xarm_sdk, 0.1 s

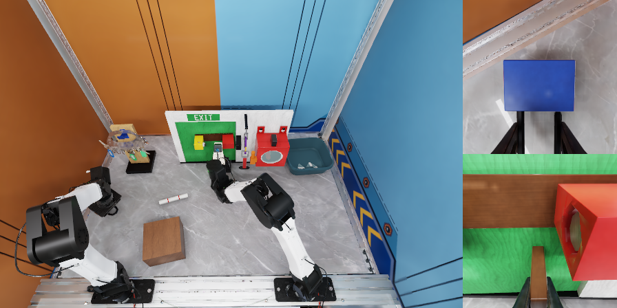R 518 -12 119, 99 0 -16, 0 -100 0, 15. L 301 459 39, 17 38 -91, 88 -47 -2, 43. Camera -123 -69 888, 64 0 -77, -1 -100 -1
right.set_servo_cartesian([518.3, -11.7, 119.2, 178.8, -81.0, 1.0])
right.set_gripper_position(131)
left.set_servo_cartesian([300.7, 458.8, 38.9, -178.4, -24.5, 61.6])
left.set_gripper_position(385)

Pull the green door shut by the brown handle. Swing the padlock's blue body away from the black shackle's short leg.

right.set_servo_cartesian([507.4, -8.5, 119.3, 181.8, -80.5, -3.3])
right.set_gripper_position(65)
left.set_servo_cartesian([306.2, 458.2, 68.3, -180.0, -27.1, 63.4])
left.set_gripper_position(327)
